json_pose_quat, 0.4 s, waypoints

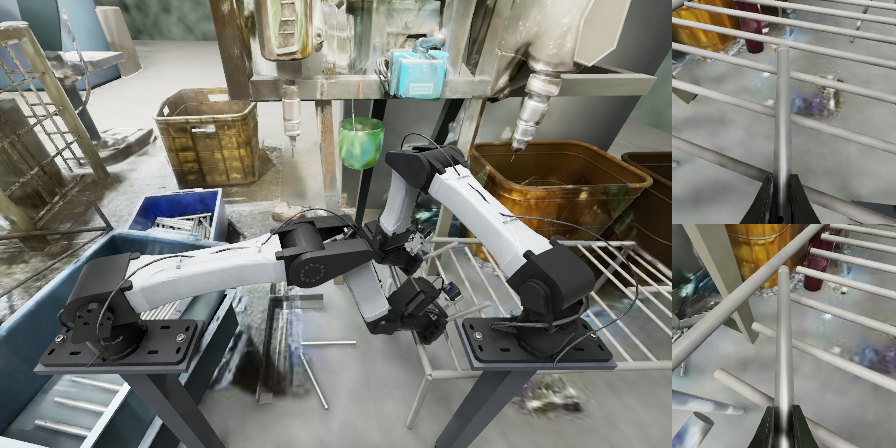R 409 -274 345, 41 -73 -55, -87 -49 -1, 14. L 192 -282 345, 30 -78 -55, -93 -36 0, 14. Camera -243 0 1000, 79 -2 -62, -1 -100 1
{"right": {"position": [0.409, -0.274, 0.345], "rotation": [0.237, 0.757, -0.446, 0.413], "gripper": 0.014}, "left": {"position": [0.192, -0.282, 0.345], "rotation": [0.268, 0.727, -0.499, 0.388], "gripper": 0.014}}

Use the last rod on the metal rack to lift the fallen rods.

{"right": {"position": [0.415, -0.267, 0.388], "rotation": [0.221, 0.760, -0.450, 0.413], "gripper": 0.000}, "left": {"position": [0.188, -0.277, 0.398], "rotation": [0.276, 0.718, -0.502, 0.396], "gripper": 0.000}}
